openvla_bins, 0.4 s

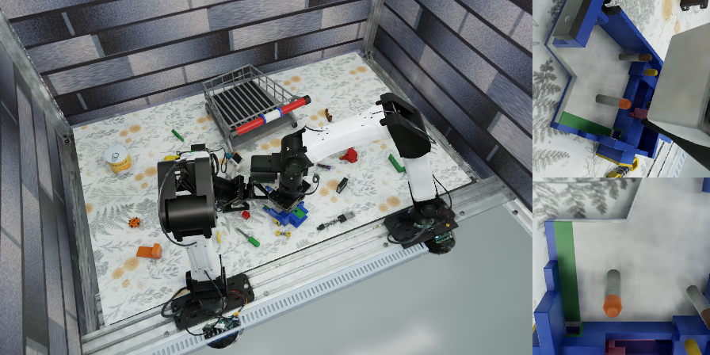R 60 84 1069, -1 57 82, 68 -60 42, 11. L -29 64 1049, 79 31 53, 61 -34 -71, 93. Camera 955, 0 -59 -81

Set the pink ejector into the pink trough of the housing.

130 117 115 128 127 128 34 128 128 128 128 128 128 255
